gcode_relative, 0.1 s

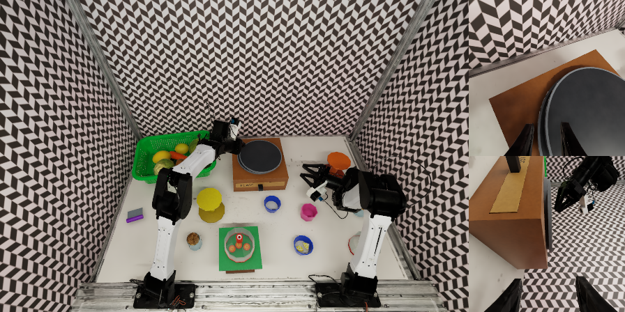R 439 -232 107, 49 87 -1, 3 -1 100, 55. L 568 44 145, 60 -51 -62, -50 -84 21, 27. Camera -111 55 892, 63 1 -77, 0 -100 -2

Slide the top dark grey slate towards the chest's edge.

T1 G91 G1 X0.0 Y-0.3 Z0.2 A-0.2 B0.1 C0.2 S53.6
T2 G91 G1 X0.0 Y0.0 Z0.0 A0.0 B0.0 C0.0 S26.4
